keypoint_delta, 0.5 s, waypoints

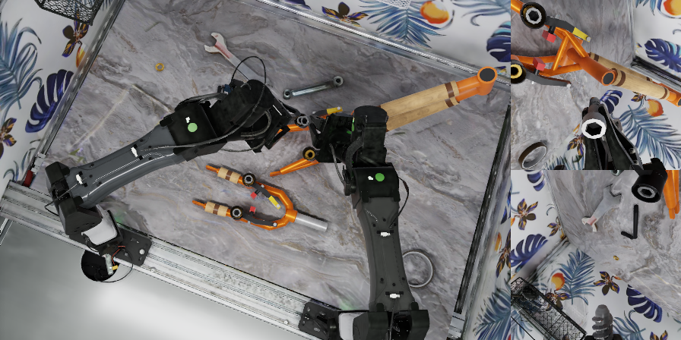R 129 931 343, -45 60 66, -27 62 -74, 12. L 70 884 328, 69 66 30, 46 -72 52, 39. Camera 1181, 0 97 25, 100 0 0

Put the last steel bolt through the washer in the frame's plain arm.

R499497499496505493503491511 L509509504503495502500502497
